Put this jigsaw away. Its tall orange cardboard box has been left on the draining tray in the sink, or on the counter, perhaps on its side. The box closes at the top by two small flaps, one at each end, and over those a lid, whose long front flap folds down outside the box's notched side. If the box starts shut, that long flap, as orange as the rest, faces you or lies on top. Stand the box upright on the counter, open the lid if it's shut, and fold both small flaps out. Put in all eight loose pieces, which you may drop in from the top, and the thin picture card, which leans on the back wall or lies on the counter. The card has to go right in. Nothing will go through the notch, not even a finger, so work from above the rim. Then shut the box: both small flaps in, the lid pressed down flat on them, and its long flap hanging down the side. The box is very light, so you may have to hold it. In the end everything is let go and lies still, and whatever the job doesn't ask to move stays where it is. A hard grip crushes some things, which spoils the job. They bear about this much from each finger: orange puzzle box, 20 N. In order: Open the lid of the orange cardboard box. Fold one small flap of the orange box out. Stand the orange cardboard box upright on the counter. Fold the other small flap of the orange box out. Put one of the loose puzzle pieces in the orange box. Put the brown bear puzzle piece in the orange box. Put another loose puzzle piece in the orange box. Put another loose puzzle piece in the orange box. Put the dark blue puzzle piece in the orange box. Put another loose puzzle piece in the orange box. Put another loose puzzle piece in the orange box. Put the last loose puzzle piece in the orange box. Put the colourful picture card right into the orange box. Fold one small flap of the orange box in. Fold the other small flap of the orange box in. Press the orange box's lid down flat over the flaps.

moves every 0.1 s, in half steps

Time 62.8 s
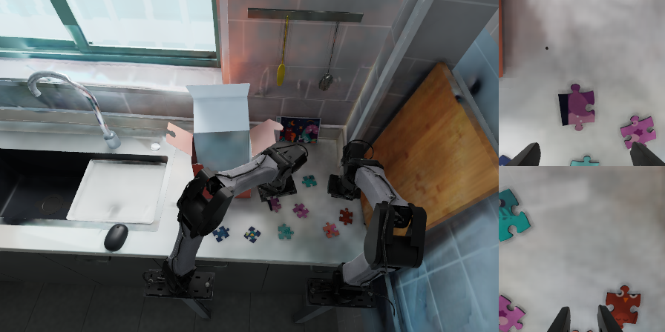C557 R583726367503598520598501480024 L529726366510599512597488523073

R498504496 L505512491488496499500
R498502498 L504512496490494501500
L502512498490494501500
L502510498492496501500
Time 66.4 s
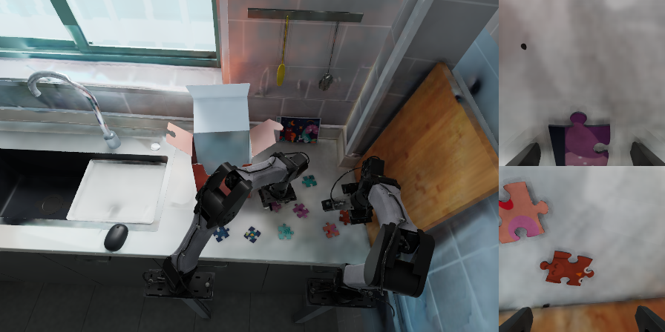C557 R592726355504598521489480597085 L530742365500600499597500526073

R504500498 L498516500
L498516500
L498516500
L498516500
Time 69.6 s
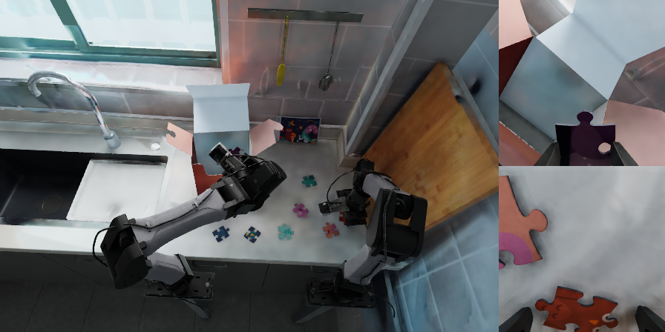C557 R593741355501600501489499599085 L493672374477537590569441542041

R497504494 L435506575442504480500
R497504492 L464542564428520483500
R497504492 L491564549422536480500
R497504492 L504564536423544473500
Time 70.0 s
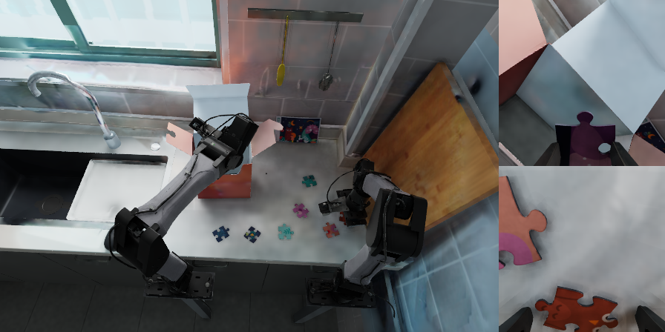C557 R593741355501600501489499599085 L482677389481567572562451561041

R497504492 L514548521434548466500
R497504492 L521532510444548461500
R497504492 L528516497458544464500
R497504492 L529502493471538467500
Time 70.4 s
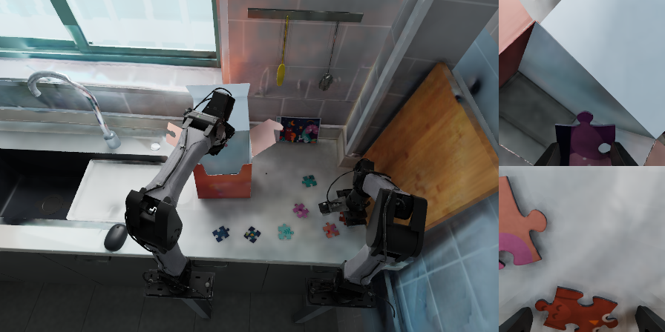C557 R593741355501600501489499599085 L481685395503586551564459565041

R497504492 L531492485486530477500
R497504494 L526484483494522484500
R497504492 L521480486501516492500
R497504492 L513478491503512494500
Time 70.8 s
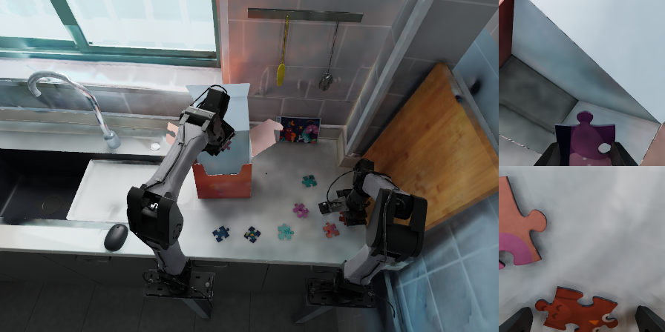C557 R593741355501600501489499599085 L483687393512589544566460564041

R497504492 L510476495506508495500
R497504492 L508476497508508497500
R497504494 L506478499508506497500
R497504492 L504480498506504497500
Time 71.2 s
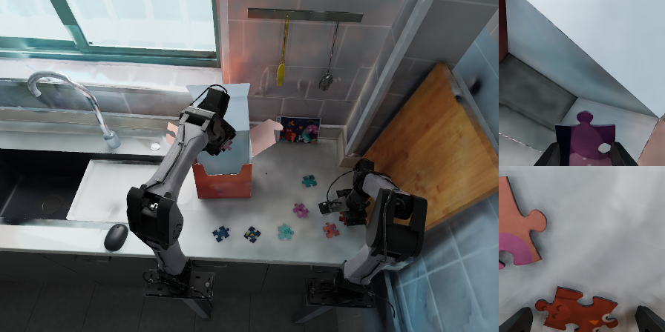C557 R593741355501600501489499599085 L484686393515589543568459561041

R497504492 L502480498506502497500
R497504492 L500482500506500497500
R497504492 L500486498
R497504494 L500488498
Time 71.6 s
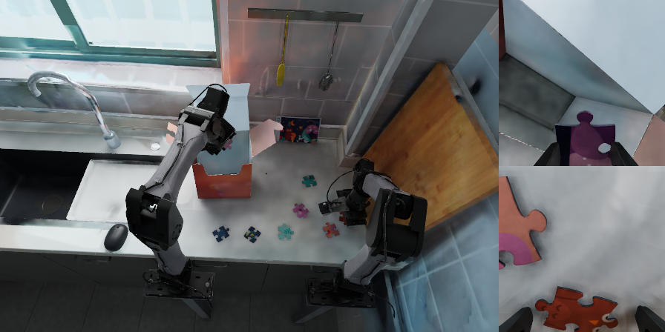C557 R593741355501600501489499599085 L484684393516588544568458560041

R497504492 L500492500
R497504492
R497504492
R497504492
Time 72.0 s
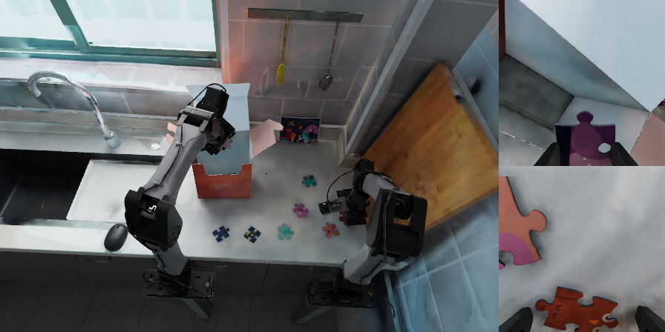C557 R593741355501600501489499599085 L484684393516588545568457560041

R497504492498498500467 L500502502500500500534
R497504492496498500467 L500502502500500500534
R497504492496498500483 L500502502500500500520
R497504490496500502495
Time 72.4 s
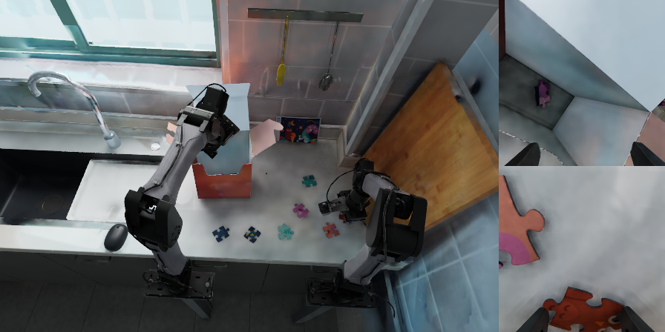C557 R593741355501600501489499599059 L484684393516588545568457560074

R497504490496500502494
R497504490496500502494
R497504490496500502504 L501488492507506509500
R497504490 L504476480514512517500
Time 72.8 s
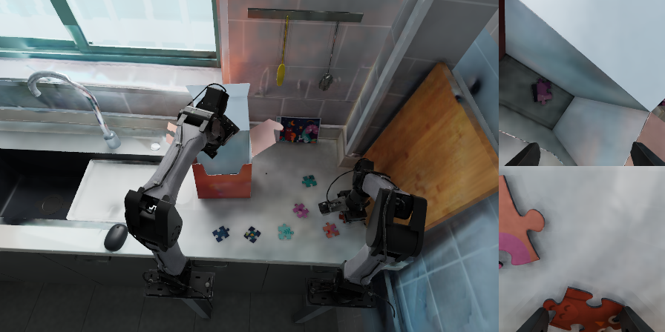C557 R593741355501600501489499599059 L484683392516588546568457559074

R497504490 L515460446523526530500
R497504492 L524452413530538541500
R497492490502510500500 L533478388529552547500
R497478488508522497500 L535506382523556550500
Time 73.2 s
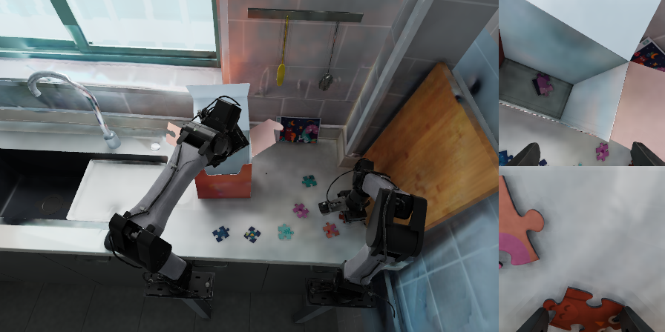C557 R593741355501600501491499600059 L491675377517582554584460535074

R485442493520542500500 L536550392513560549500
R476406502530558503500 L543576401507562548500
R456368520538560514500 L542598413500564544500
R434356525537556529500 L543606421498564540500
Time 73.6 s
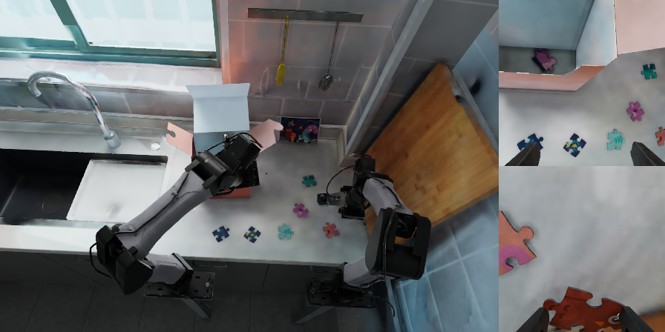C557 R589729357503599515514485598059 L500686358519586548597477502074

R414352529530542541500 L539612428495564535500
R402350530525530550500 L540618432493564533500
R394350523520516556500 L538622432487564529500
R387352515516506559500 L538628432480566526500
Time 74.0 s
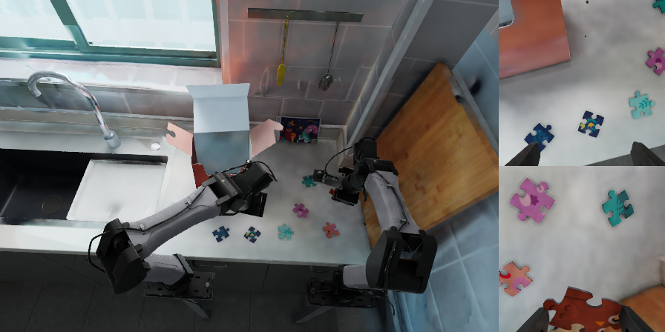C557 R577709364487595528530477593059 L505703346518592536596492472074

R382350508514494559500 L534632438476562522500
R380348502512486557500 L529636443472558521500
R377348498510478557500 L522612458473548513500
R377354494508472558500 L519590472477540506500
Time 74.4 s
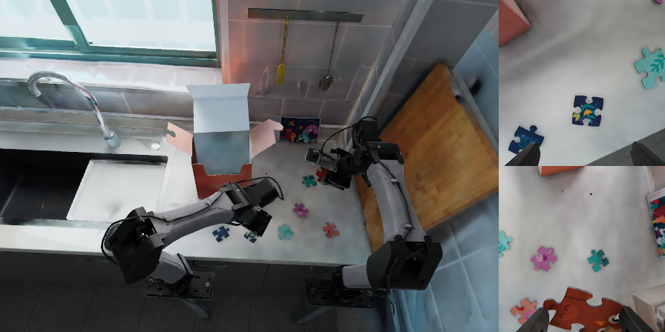C557 R560688368463587534528476593059 L509720339517597519586495449074

R376360490505464556500 L512558483484526504500
R374360488505460556500 L507540487490518503500
R372358486507452556500 L497528490492510505500
R370358485511448555500 L491528491495506507500
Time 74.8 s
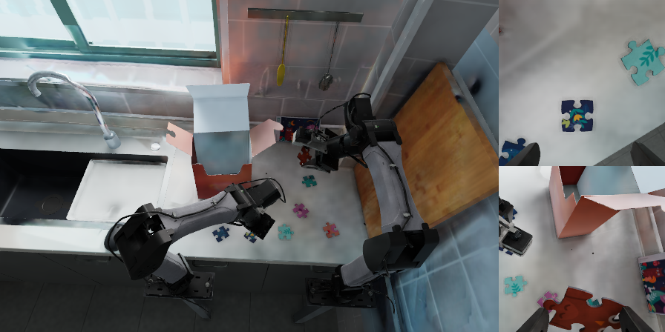C557 R545671370442577528518478596059 L511723338520597515581493442074

R364370487517438551500 L487528491495502507500
R360378490523432548500 L487528491495502507500
R355408498532426539500 L487526491495502507500
R356434504539426532500 L491516495496500504500
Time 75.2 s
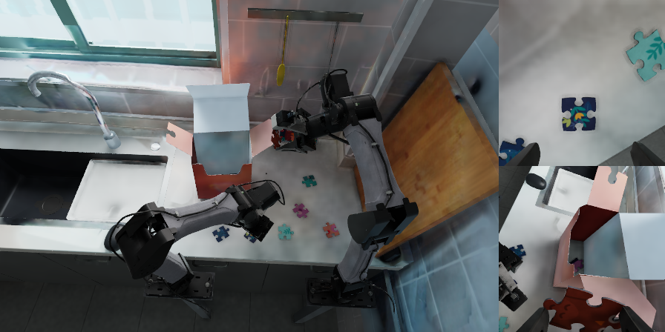C557 R520656375421561511489469594059 L510726337517598513580493441074

R360478512550430517500 L496506498
R365510519557436506500
R380540528565448492500
R394558543574458481500
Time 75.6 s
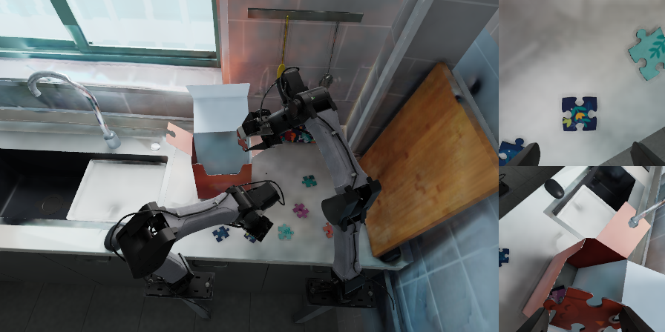C557 R497664377421561496460454579059 L510726337517598513580493441074

R415566559581472468500
R431564573587480463500
R450554579588490457500
R464546582588496455500
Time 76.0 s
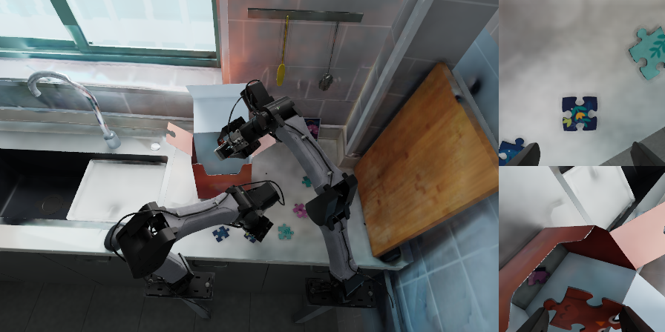C557 R485678382437577509439443556059 L510726337517598512580493441074

R482536578582504454500
R492530577574508455500
R501506568565510465500
R506486562556510476500
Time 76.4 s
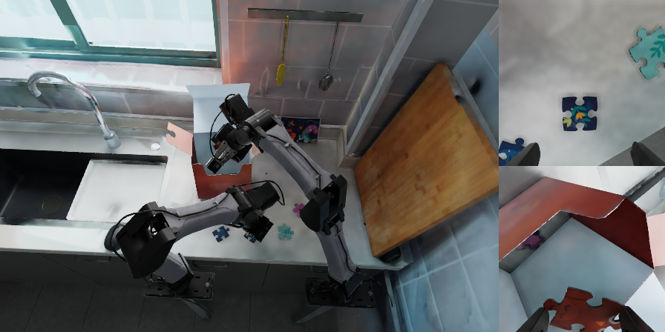C557 R483688388457585531426447541059 L510726337517598512580493441074

R507480550541506488500
R506460538532504497500
R501448530525502506500
R498450522521500508500
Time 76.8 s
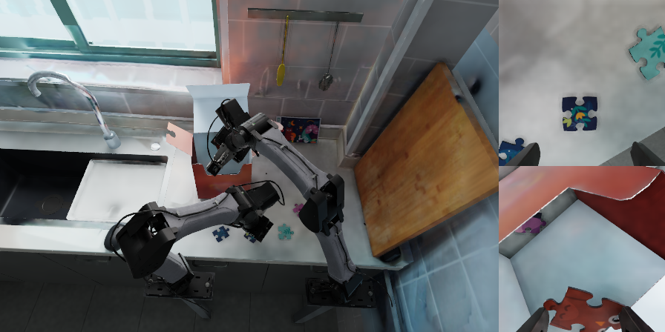C557 R484691391464585538423450539059 L510726337517598512580493441074

R494450519519498508500
R494450517519498508500
R495454513515498509500
R497456508513498509500
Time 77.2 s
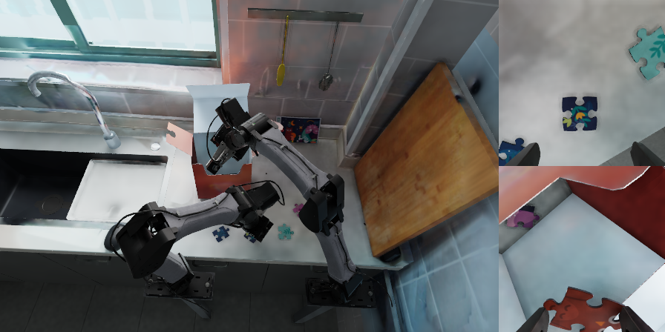C557 R484689393463583542423447536059 L510726337517598512580493441074

R498460504509498507500
R500468500507500505500
R502480500
R502492500
